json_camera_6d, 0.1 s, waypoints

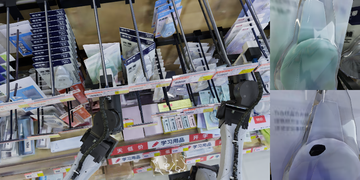R 290 -162 795, -9 -100 3, 99 -9 8, 77. L -82 -74 779, -13 -98 17, 99 -12 5, 86. Camera 1140, 0 -36 -93
{"right": {"position": [0.290, -0.162, 0.795], "rotation": [0.077, -0.036, -0.996, 0.993, -0.089, 0.080], "gripper": 0.077}, "left": {"position": [-0.082, -0.074, 0.779], "rotation": [0.028, -0.178, -0.984, 0.992, -0.119, 0.049], "gripper": 0.086}}

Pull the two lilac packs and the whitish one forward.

{"right": {"position": [0.300, -0.120, 0.779], "rotation": [0.040, -0.030, -0.999, 0.992, -0.116, 0.044], "gripper": 0.067}, "left": {"position": [-0.077, -0.036, 0.764], "rotation": [0.018, -0.188, -0.982, 1.000, -0.012, 0.021], "gripper": 0.076}}
